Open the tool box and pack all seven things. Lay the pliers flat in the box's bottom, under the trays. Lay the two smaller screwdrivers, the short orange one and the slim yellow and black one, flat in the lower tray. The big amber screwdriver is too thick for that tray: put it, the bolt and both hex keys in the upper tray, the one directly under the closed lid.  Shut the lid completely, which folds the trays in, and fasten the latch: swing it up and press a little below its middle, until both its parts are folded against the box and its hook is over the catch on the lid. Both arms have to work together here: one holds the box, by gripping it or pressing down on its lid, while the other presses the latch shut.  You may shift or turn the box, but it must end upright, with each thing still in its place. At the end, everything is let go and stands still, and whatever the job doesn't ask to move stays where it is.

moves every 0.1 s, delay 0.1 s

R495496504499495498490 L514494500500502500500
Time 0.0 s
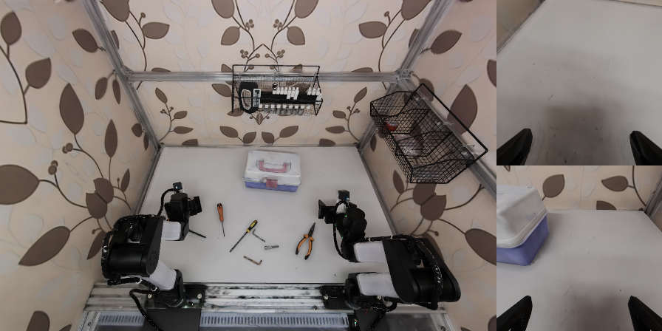C551 R586700363499532595600499502094 L430710371479558579597503524093

R489493507498489496490 L528488501499503500500
R487489510498486495494 L533484502500503500500
R485480515500484495489 L534479505502502500490
R483479515500483495489 L533480505502501500490
R481481514499482494493 L536483503501501500494
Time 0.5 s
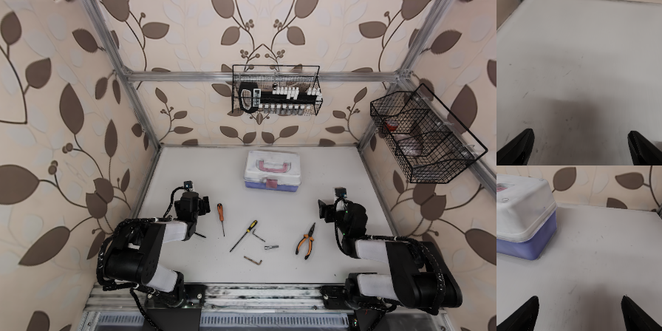C551 R583699365490537592599495512078 L442708370485560579599504516087

R485486509499486496500 L525485503
R485486509499486496491 L524484503501498499495
R485484509499485495491 L528483503501499499495
R484480512500484495495 L536481504502500500500
R487481510501487496500 L527484504
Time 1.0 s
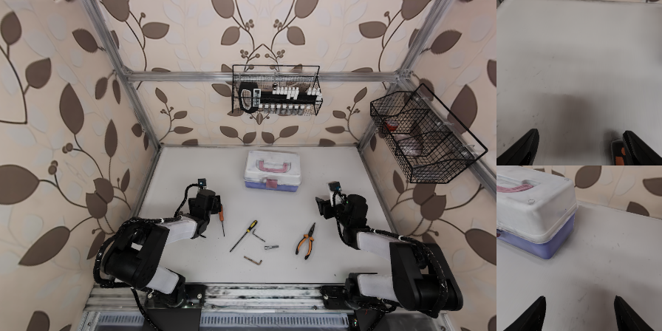C551 R578697368478542588595491529066 L457705370490561579599504510080

R486484509500486496494 L524488503501499500500
R485485508498485496494 L526491502499499501500
R484482511499483495500 L535490503499500501500
R487486509499486496500 L528491503
R487490507498486496500 L525492503500500500500
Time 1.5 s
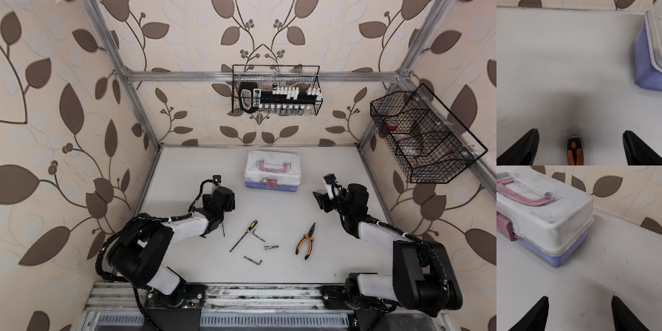C551 R574692372467544583589486543061 L472700371495560580600503504080

R485492506496485496500 L527493502499500501500
R484487509497483496500 L535490503499501501500
R487487507498486497500 L529490502
R486489505498486497500 L526491502500500501500
R484490505496484496500 L527493501499500502500
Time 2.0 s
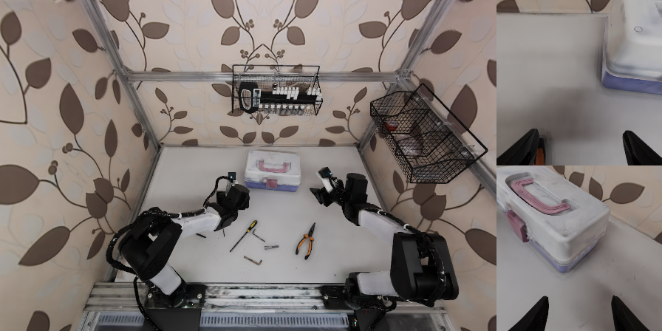C551 R570689376458549576581482556061 L486697371500560580600502498080

R483488507496483496500 L534492503499501502500
R480485508497481495500 L540489502499502501500
R479486506496479495500 L538489502499502501500
R480489503495480495500 L531491501
R477489502495479495500 L531492501499501502500
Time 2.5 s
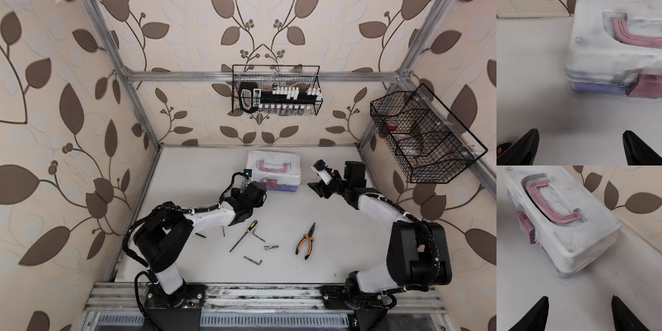C551 R566684381449556565567479571061 L503693372505561579600502492080

R475489500494478495500 L533493501499501503500
R476490500494480496500 L531493502499501502500
R477489500494479496500 L532493501500501502500
R477490497493479496500 L529494501500501502500
R478491497493480497500 L527495501500501503500
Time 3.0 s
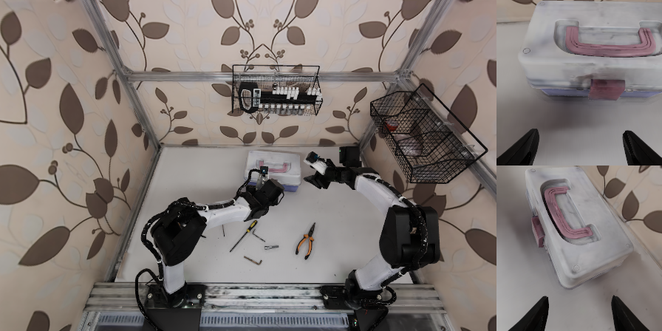C551 R561681386442563553551477583061 L517691372509562578599502487080

R477490496493480497500 L517504501
R478491494492480497500 L508510501
R479491494492481497500 L501515501500498502500
R483494490493485499500 L500510502
R485495488493487500500 L500504502
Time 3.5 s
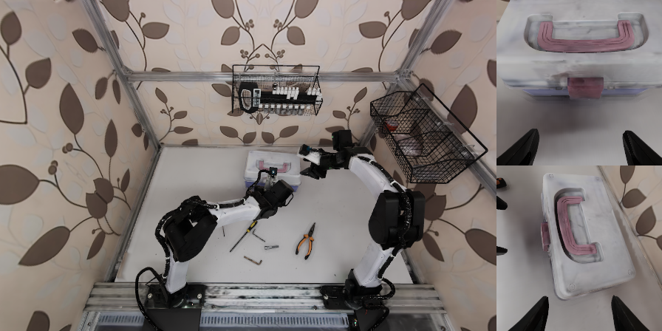C551 R556677390439569539532477592061 L523694372510564576599504484080

R486496488493488500500 L500501502
R485493492494488500500
R484492493494488501500 L499501501
R485493491494488501500 L499501501
R485493491494489501500 L499501501
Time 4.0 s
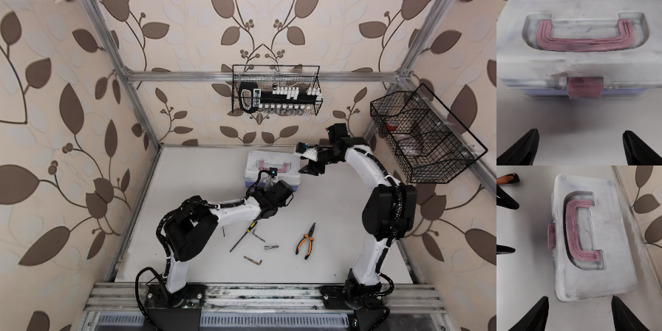C551 R553676391438573530521479595061 L523694372510564577599503485080

R487495489494491501500 L499501501
R488496488494493502500 L499502501
R490497487494495503500 L499502501
R492498489495496503500 L499502501
R492497490496497503500 L499502501
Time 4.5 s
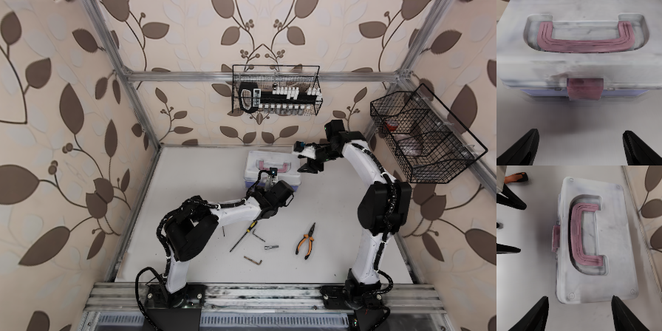C551 R552675391438575524515481597061 L523694372509563577599503485080

R492497492496497503500 L499502500
R492497492496497503500 L499502500
R492497492496497503500 L499502500
R492496492497497503500 L499502500
R492496493497497504500 L499502500
R492496493497497504500 L499502500
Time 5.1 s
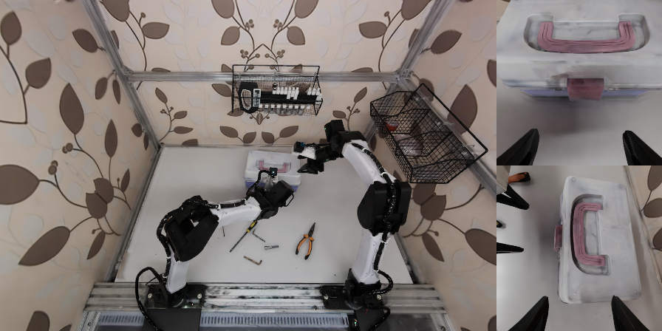C551 R552675390438575523514482597061 L523694372509563577599503486080

R493497494497497503500 L499502500
R494497495497498503500 L499502500
R494497495498498503500 L499502500
R494497494498498503500
R494497494498498503500
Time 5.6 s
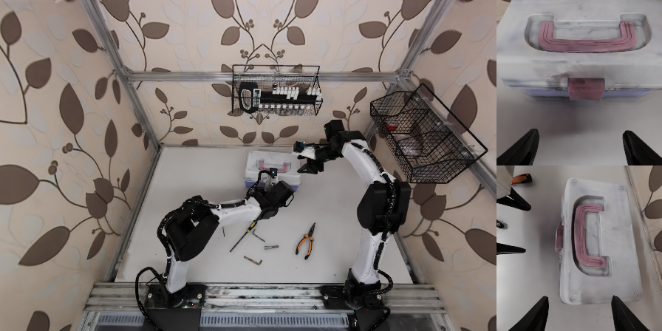C551 R551675390437575523514482597061 L523694372509563578599504486080

R494497494498498503500
R494497494498498503500
R494497494498498503500
R494498495498498502500
R496498496
R498498498
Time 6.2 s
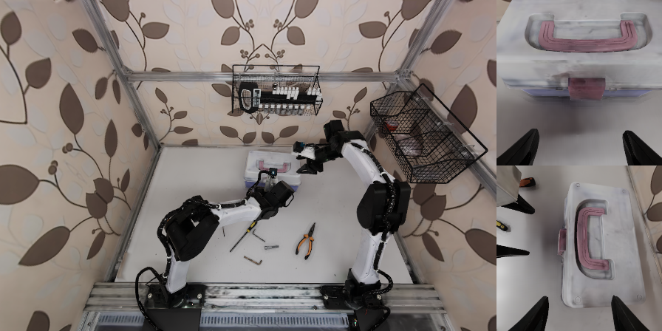C551 R550675389436574521513484598061 L523694372508563578599504486080

R499498499
R500498500
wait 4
R500498501
hold
hold
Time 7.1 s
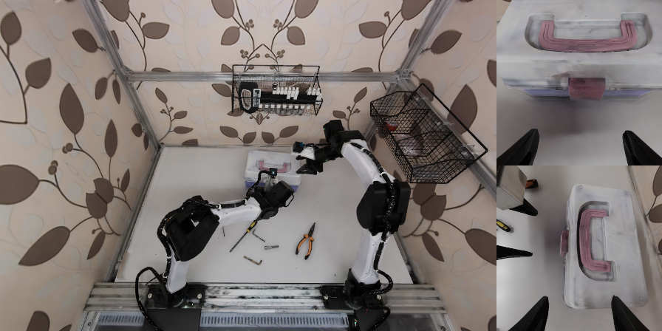C551 R550674389435574520512484598061 L523694372508563578599504486080

hold
hold
L504506512499500500500
L507511523498499501500
L512514532497500500500
L512510537497500499500
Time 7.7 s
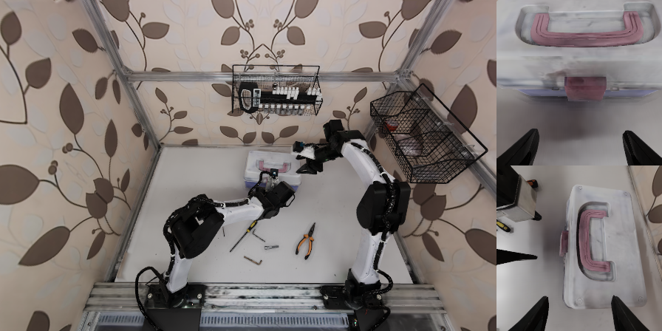C551 R550674389435574520512484598061 L524699375506564577599505487080

L509503530
L508499522
L507499515498503499500
L507499513498503500500
L505498510499503500494
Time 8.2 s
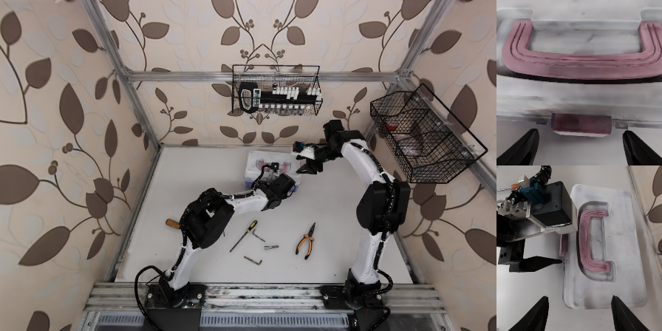C551 R550674389435574520512484598061 L527702385505565576599504489080

L503497507499503500494
L502495504499503500488
L503494503499502499488
L503494504499502499488
L503494504499502499488
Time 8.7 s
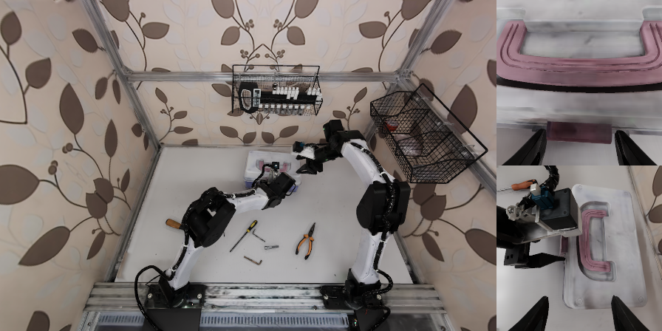C551 R550674389435574520512484598061 L527703386505565576599505489063

L503494504499502499488
L503494504499502499488
L503494504499502499488
L504494503499502499488
L504495502500502499494
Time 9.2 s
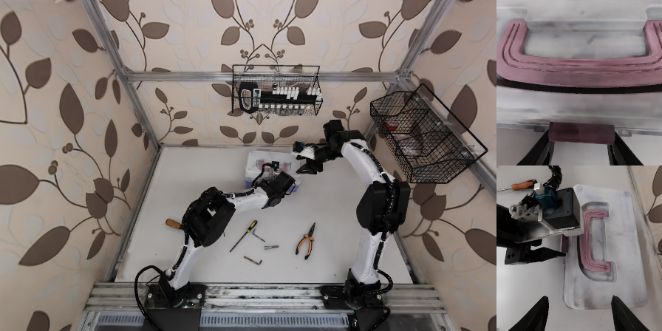C551 R550674389435574520512484598061 L527703387505566575599505488050

L504495502501501499494
L503495501501501498494
L503495501501501499504
L503495501
L504495502
L503495502
L504495501
L503495501
L503495501
L503493498509501498500
L503492495517501497500
L501490492524501496500
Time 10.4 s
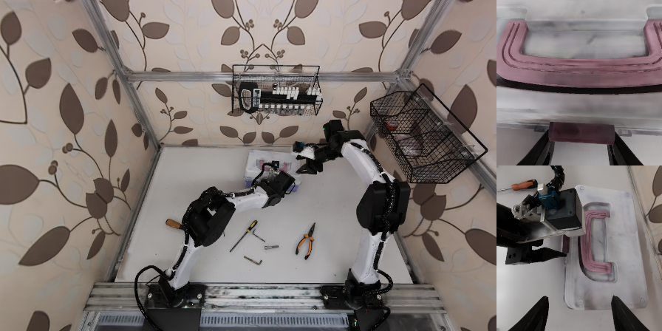C551 R550674389435574520512484598061 L527703387506564576599505488049

L500487490527500496500
L500485488528500496500
L500484488528500496500
L500482488529500496500
L501481490531500496500
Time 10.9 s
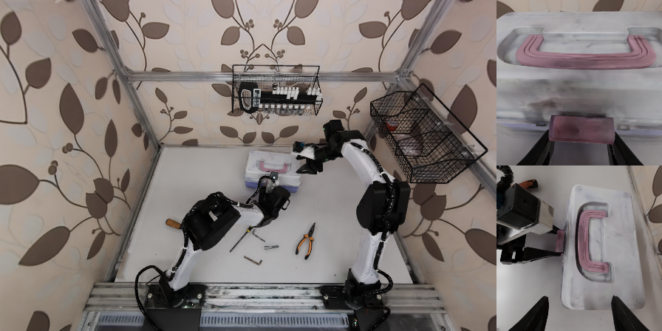C551 R550674389435574520512484598061 L526703384510536593599504488049

L491480487524502496500
L481480482517505497500
R489501491501503502500 L473480478510507499500
R477502481502506503500 L471480477507508499500
R467502472503509504500 L470480477505509499500
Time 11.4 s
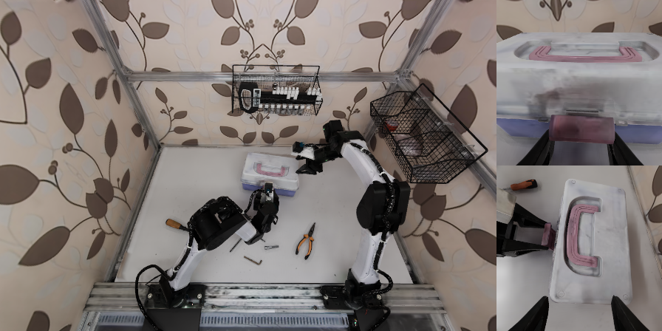C551 R549676388435574520513486598061 L521703378516520597599503483049

R462490472507510504500 L470480479505509499500
R464483480511513504500 L469480480505509499500
R468485485511515503500 L470480480505510499500
R470491486510517503500 L471480479505510499500
R473493489509517503500 L474480479506510498500
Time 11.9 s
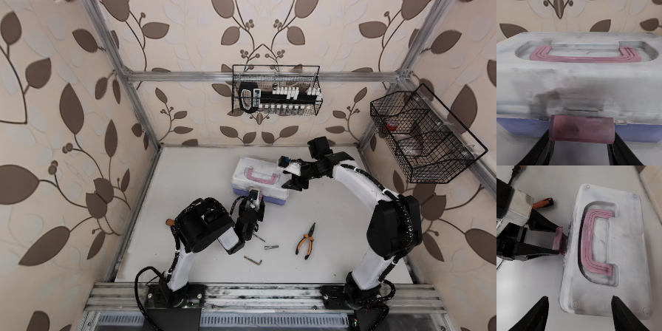C551 R533678372433571524520486597061 L507703370526521594596503473049

R482492496508515503500 L482480484506508498500
R487489501509514503500 L486480487506507498500
R490489502509513503500 L488480488506507497500
R489490498508512502500 L487480488506506497500
R490489497508510502500 L489481489506505497500
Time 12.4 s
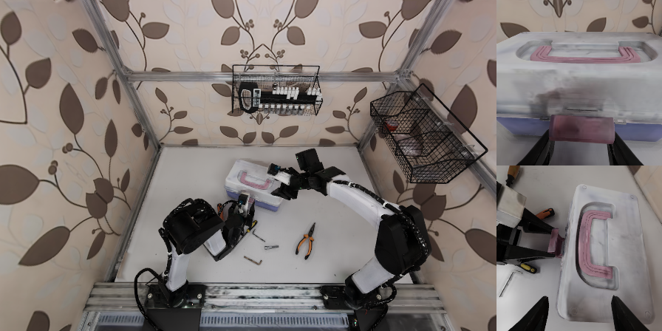C551 R524680366435569532530484594061 L499703365533522592594503466049

R493488500508510503500 L491481491506505497500
R498489504508509502500 L495483496506503497500
R501489506507507502500 L498485500506502497500
R502488507507506502500 L501487502506502497500
R503488506507505502500 L501489504506501497500
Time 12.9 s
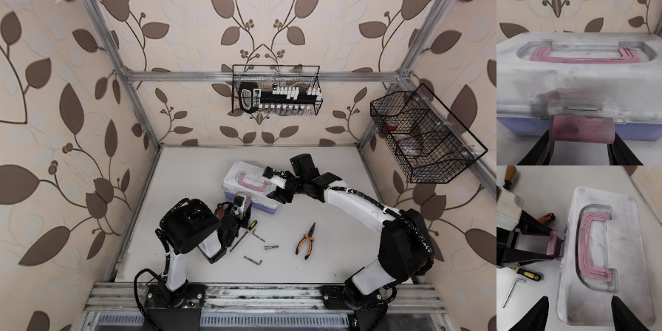C551 R520680364436568536535483592061 L497703363536521591593503463049

R503489506507505501500 L502490506506501497500
R503489505507504501500 L502490505505501497500
R503489505507504501500 L502489503505501498500
R503489504506504501500 L501489501504501498500
R503489504506504501500 L501489501504501498500
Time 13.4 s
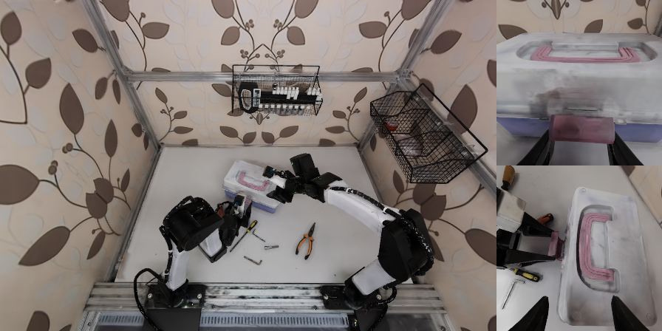C551 R520679365437568537535483592061 L497703364536520591593503462049

R503489504506504501500 L501489501504501498500
R503489504506504501500 L501489501504501498500
R503489504506504501500 L501489501504501498500
R502490504506503501500 L501489500504501498500
R501494503504502501500 L501489500504500498500
R499498502 L501489500504500498500
L501489500504500498500
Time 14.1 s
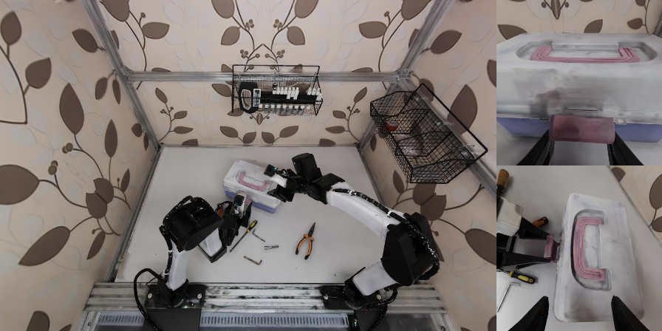C551 R521676366437565542538479590061 L497703364536520591593503462049

L501489500504500498500
L501489500504500498500
L501489500504500498523
L501490500504500498523
L500492500503500498515
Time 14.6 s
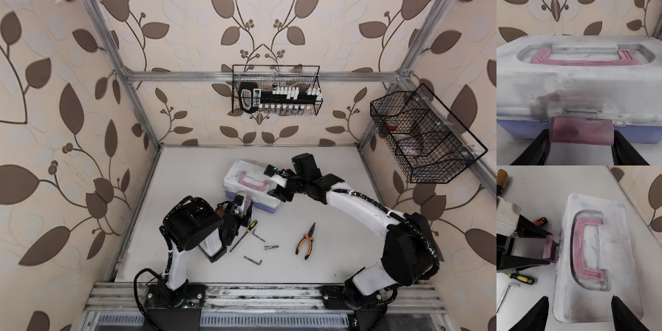C551 R521677366437565542539479590061 L497701365537518591592504462064

hold
L500502499
L499505499
L499506498
L499506498
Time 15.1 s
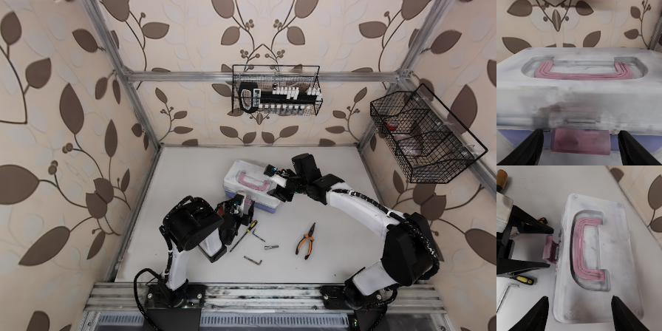C551 R521677366437565543539478590061 L498699365537514592592504462071

R487503505499501499500 L495497488497501500500
R473506510498502499500 L491489478497501500500
R466507514497502498500 L488485473497501500500
R462509521497503498500 L482484477496501501500
R463509523498505498500 L475491483494501503500
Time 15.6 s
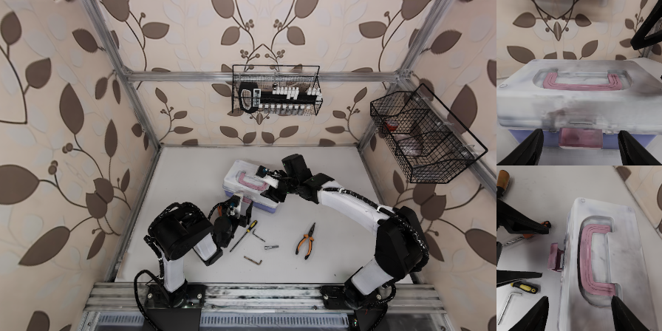C551 R513679367438567541538480590061 L495691360539509592592502460071

R471507519498504499500 L476502488492501505500
R477514516498504499500 L474509502492501505474
R483517515499503500500 L477518512492502505474
R485517515 L479521513492503505485
R486515513 L487517511494505503460
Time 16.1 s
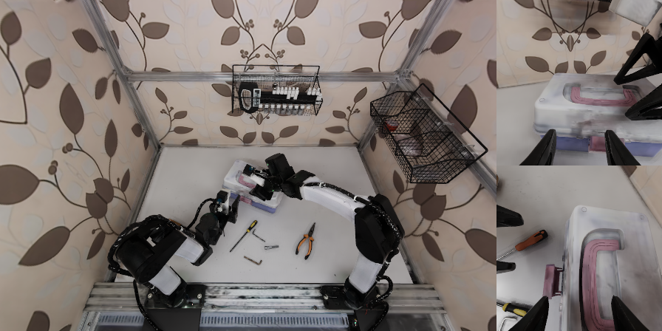C551 R504685371441570540540482590061 L484683362535507593593502464046

R488511512 L495514510495506502460
R490508512 L497513510495505501475
R492509510 L499509510496505500500
R493510509 L500507508497504500500
R494510507 L501507505497504500500
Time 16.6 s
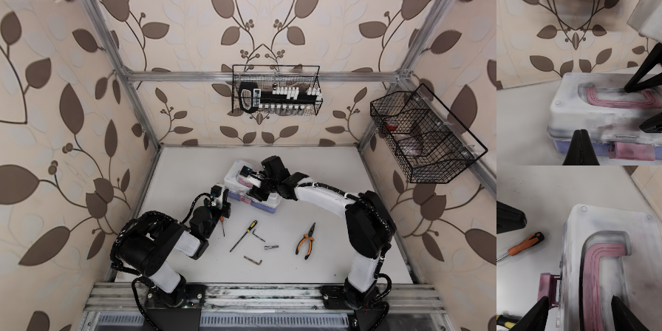C551 R501689373441569541541482589061 L479684367537508593593503463000

R495512505 L503508502496503500500
R496515505 L503507500496503499500
R497517504 L503507500496502499500
R498520503 L502508499496502499500
R499520502 L502508500496501499500
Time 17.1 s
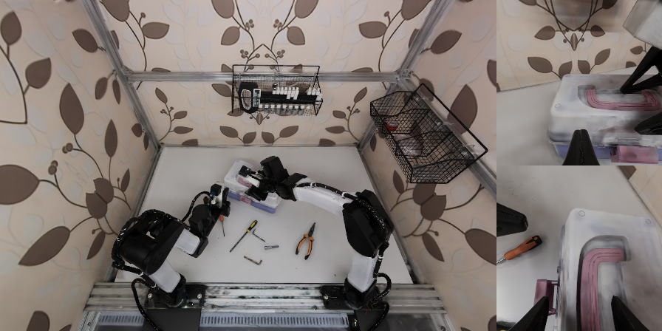C551 R500689374440567543541481589061 L479684368539508592592504461000

R499517502 L502508500496501499500
R499514502 L501508500496501499500
R499513501 L501508500496501499500
R500514501 L501508500496501499500
R500513501 L501508500496501499500
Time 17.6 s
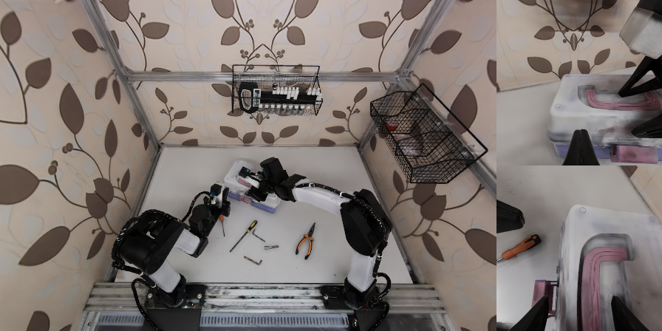C551 R500691374440568542541481589061 L480684368539508592592504461000

R500510501 L501508500496501499500
R500508501 L501508500496501499500
R500508501 L501507500497501500500
R500508501 L501506500497500500500
R500508501 L501505500
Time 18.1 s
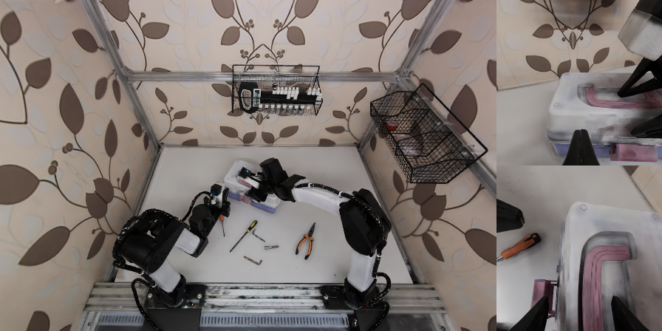C551 R500692374440568542541481589061 L480685368540509591592503460000

R500508501 L500505500
R500507501 L500505499
R501507500 L500505499
R501507499 L500505499
R502507498498500498500 L500505499
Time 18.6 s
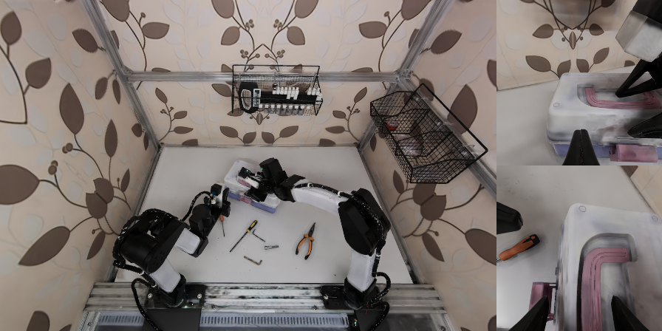C551 R499692375440567543541480589061 L480685368540509591592503460000

R502507498498500498500 L500505499
R502507498498500498500 L500505499
R502507498498500498500 L500504499
R502507498498500498500 L500503499
R502507498498500498500 L500503499
R502507498498500498500 L500503499
R502507498498500498500 L500503499
R502507498498500498500 L500503499
R502507498498500498500 L500502499
R502506498498500498500 L500503499
R502506498498500498500 L500502499
R502506498498500498500 L500502499
R502506497498500498500 L500503499
R502506497498500498500 L500502499
R502506497498500498494 L500502499
R502506497498500498494 L500502499
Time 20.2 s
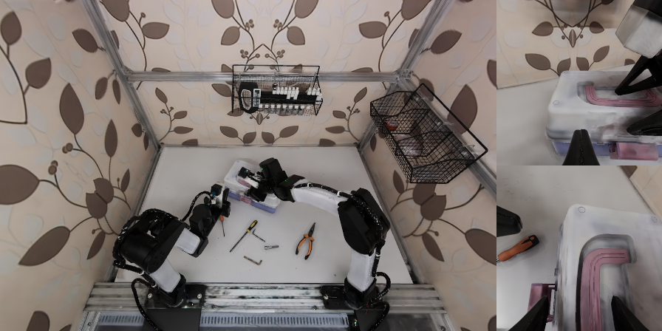C551 R499692375440567543541480589060 L480685368540510591592503460000

R502506496497500498489 L500502499
R502506495497500498489 L500502499
R501507494496499499489 L500502499
R501507492496498499489 L500502499
R502507493496499499489 L500502499
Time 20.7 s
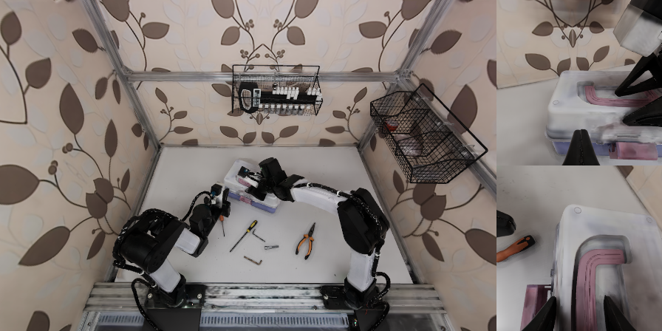C551 R499692376441567545542478588043 L480685368540510591592503460000

R503507494496500499489
R504508494495500499489
R504508495495500499489
R504508495495500499494
R504508495496500499494
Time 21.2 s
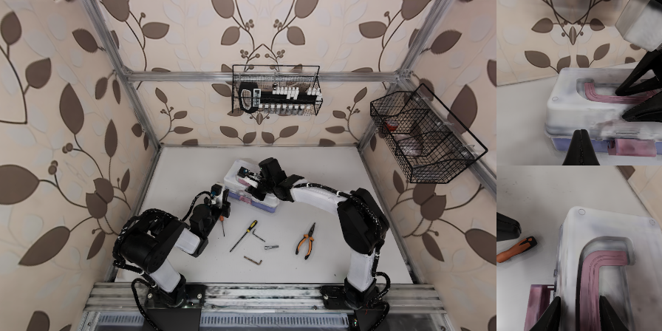C551 R499692376440567544541478588037 L480686368539511591592502460000

R506496498489500501494
R508485501483500504504
R508477503478500508500
R509469505476500511500
R510467507475500513500
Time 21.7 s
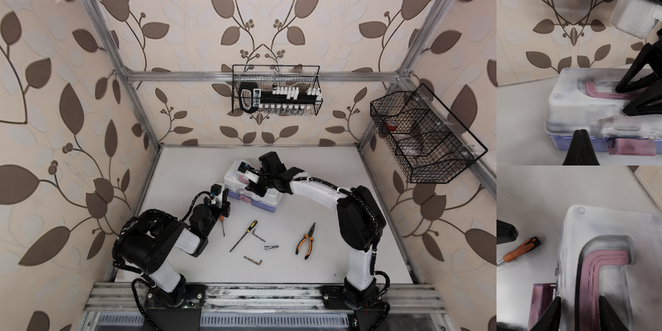C551 R499689377439571536541489591036 L479686368539511591592502461000

R511466509475501513500
R511468510476501514500
R512468510476501514500
R512470511476501514500
R513471512476500514500
